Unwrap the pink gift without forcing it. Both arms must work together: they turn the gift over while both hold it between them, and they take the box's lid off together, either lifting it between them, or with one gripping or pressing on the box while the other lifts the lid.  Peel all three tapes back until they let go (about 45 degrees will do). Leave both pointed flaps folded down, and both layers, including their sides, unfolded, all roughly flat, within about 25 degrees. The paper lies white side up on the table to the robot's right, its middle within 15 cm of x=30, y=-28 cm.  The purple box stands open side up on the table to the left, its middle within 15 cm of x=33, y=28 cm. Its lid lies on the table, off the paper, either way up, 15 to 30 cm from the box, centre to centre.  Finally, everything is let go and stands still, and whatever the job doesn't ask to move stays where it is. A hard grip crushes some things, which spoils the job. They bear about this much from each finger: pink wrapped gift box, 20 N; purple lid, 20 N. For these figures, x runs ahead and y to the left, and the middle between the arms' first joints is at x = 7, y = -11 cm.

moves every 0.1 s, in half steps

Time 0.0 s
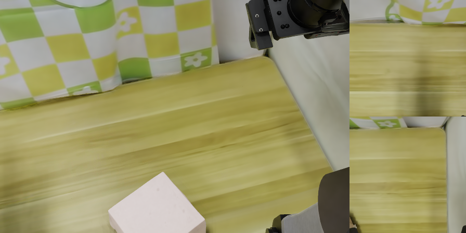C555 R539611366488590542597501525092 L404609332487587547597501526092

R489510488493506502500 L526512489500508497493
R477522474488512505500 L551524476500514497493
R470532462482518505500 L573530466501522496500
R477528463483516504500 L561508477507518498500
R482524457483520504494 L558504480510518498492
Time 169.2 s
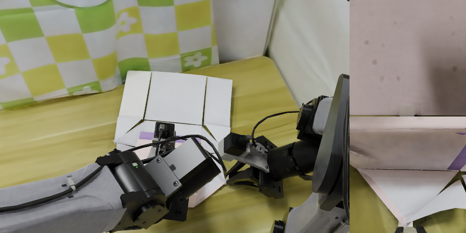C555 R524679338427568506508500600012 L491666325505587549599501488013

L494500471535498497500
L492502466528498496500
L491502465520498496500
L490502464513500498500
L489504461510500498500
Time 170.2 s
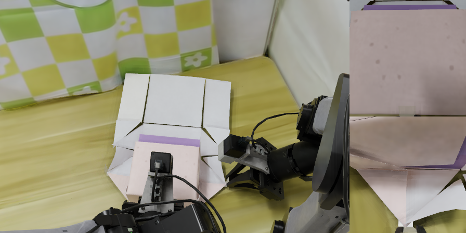C555 R524679337427568504507501600012 L491666322506568573600502490013

R500498506 L488510471492502500500
R499498504 L488510471492502500500
R499498504 L490510469490502499500
R500498506 L490510472489502501500
R499498507 L492510479489502501500
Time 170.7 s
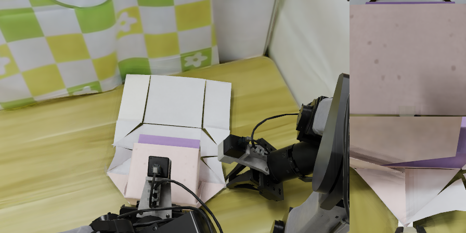C555 R524679337427568504508502600012 L491666320507568573600501490013

R500498508 L495510485492502500500
R500498508 L497510489493502502500
R500498508 L497508492493502502500
R500498508 L497508495
R500498508 L497506497
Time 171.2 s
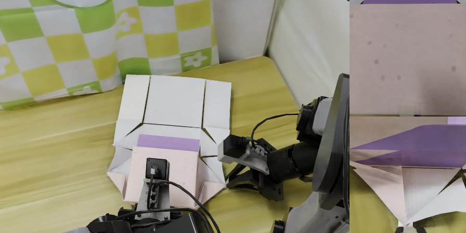C555 R524679337427568504508502600012 L490666319507570571600500490013

R500498508 L497506497
R500498508 L499506499
R500498508 L499506499
R502498507
R502500507
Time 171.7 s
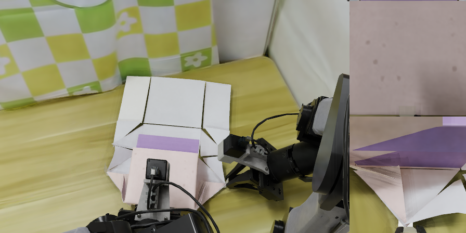C555 R524679337427568504508502600012 L490667318508571570599500490013

R502500507
R500500506
R500500506 L499500501
R500500506
R500500506 L499498501501500501516
R502500504 L500498503501500501516
R502500504 L500496503504500501511
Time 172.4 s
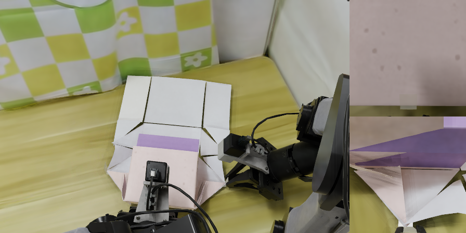C555 R523679337427568505509502600012 L490668317508573568599500489027

L503490508507498498500
L505486510508498500500
L506486511508498500500
L505466512497498500500
L506444514484498499500
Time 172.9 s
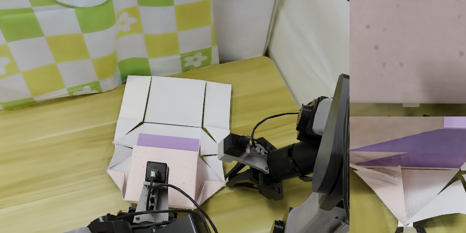C555 R523679338427568505509501600012 L489668317505574567599502489028

R499500499 L501420525473502500500
R496500496501502499490 L496412531462506501500
R496500496 L490436518466510502500
R491500492 L497450521465512503500
R490502491 L505464531461514505500
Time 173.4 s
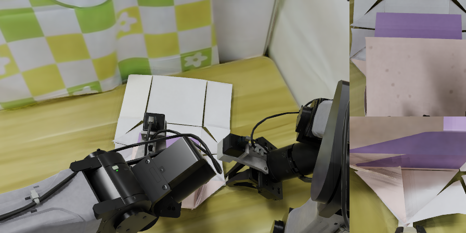C555 R523679338428568507510499600012 L488655326504585553600501491028

R489502488497502500490 L512462546459510504500
R491502489 L516476560460510502500
R492502491 L519490557460512502500
R494502492 L518500561458512502500
R494502492 L516500539467510500500
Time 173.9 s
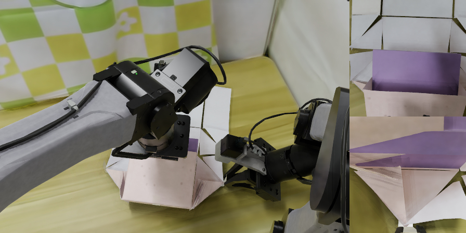C555 R523679337428569508511499599012 L490652343501594534600503491028

R495502490 L515512535467510498500
R497502492 L514526532463510499500
R498502493 L516530542466508499500
R497500495 L511544523463504499500
R498502493 L505550494460506499500
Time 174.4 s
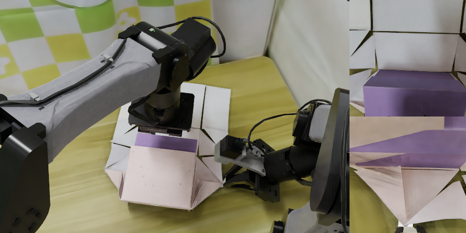C555 R522679337428568508511500599012 L492659352498599516599504489028

R498500496 L503534457460504499500
L501520433462504498500
L497494411464502498500
L494480398467502498500
L495478415473500497500
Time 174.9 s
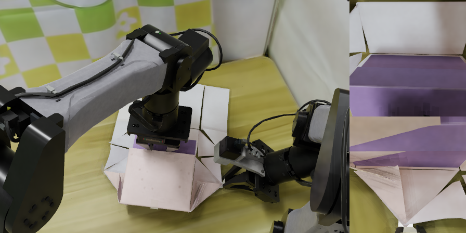C555 R522679337427568508510500600012 L490664345497600500599503487028

L494466398473500497500
L494464384470500500500
L493468391472498499500
L492476380479498500500
L491480384493496496500
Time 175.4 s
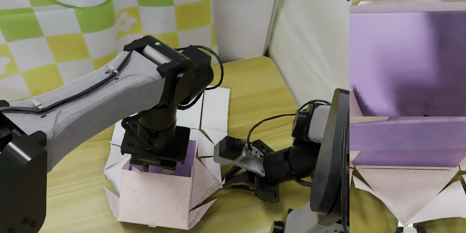C555 R522679337427568507510500599012 L488661330494599490599504485028

L493478397500494494500
L504480412511494488500
L510492423515492486500
L507506423516492488500
L510514426516492488500
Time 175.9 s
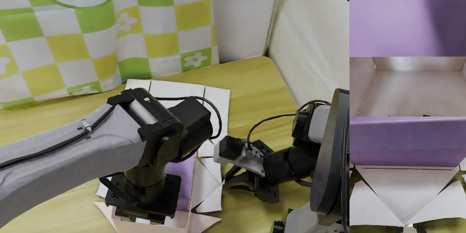C555 R522679336427568507511501599012 L485662310494600492598505483028

L510520431519492488500
L511522443519492488500
L511532448520490486500
L512540454523490486500
L514538464520490486500
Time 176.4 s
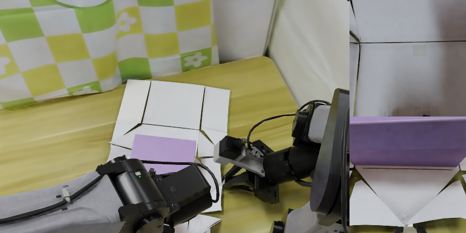C555 R522679336427568507511501599012 L482670295494600501598506482028

L517542475520490486500
L522548485520488483500
L521544492516490485500
L524534497512492484500
L529518507509492484500
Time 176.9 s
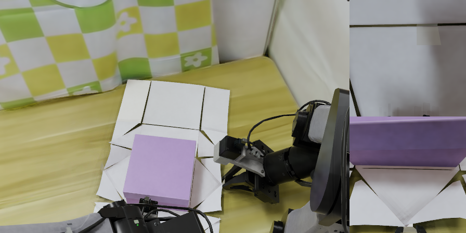C555 R522679336427568507511501599012 L481680291496600507599505484028

L526516507508494485500
L520510505507496490500
L517508502504496493500
L514480499503496494500
L511458499501496496500
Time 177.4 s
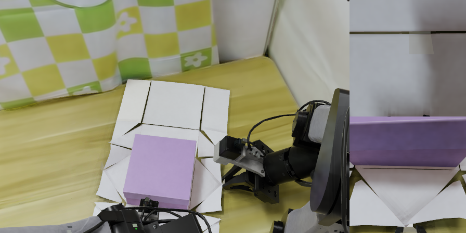C555 R522679336427568507511501599012 L483681291499600509599503486028

L513454501503498494500
L509444502503498494500
L499446501
L490448502
L490452502
